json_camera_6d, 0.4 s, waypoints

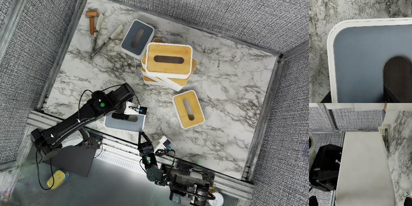R -60 141 1028, -29 -95 7, -4 8 100, 93. L -114 30 1020, 32 16 93, -18 98 -11, 50. Camera 1199, 0 -10 -99
{"right": {"position": [-0.060, 0.141, 1.028], "rotation": [0.955, -0.291, 0.064, -0.042, 0.083, 0.996], "gripper": 0.093}, "left": {"position": [-0.114, 0.030, 1.020], "rotation": [0.929, 0.130, -0.346, -0.178, 0.978, -0.109], "gripper": 0.050}}

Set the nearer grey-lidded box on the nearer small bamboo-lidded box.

{"right": {"position": [-0.065, 0.133, 1.033], "rotation": [0.950, -0.309, 0.044, -0.018, 0.087, 0.996], "gripper": 0.094}, "left": {"position": [-0.114, 0.030, 1.020], "rotation": [0.929, 0.130, -0.346, -0.177, 0.978, -0.110], "gripper": 0.032}}
